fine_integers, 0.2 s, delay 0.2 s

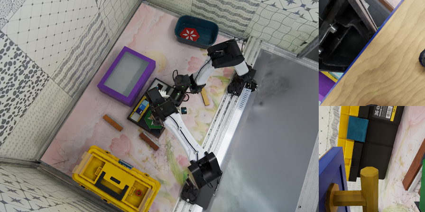R 274 101 112, 10 99 -10, 21 -12 -97, 11. L 293 116 166, 19 -16 -97, -52 82 -24, 38. Camera 158 376 1189, 14 -28 -95, -89 -45 0
27360,10068,11235,-16783,-1001,-2458,1059,29262,11612,16589,-8533,28606,-3170,3753

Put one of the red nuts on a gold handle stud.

27457,10024,10735,-16938,-902,-2332,0,29251,11625,16912,-18712,24285,-3956,3808
